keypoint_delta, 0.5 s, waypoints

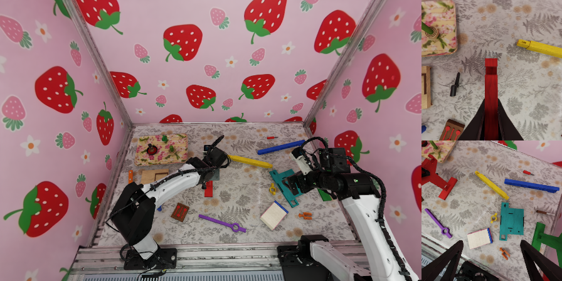R 325 651 344, -25 82 51, 90 0 44, 95. L -11 760 429, 3 86 51, 100 -2 -2, 16. Camera 893, 0 78 63, 100 0 0

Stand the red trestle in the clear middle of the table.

R500500500 L501503501481502499514501498
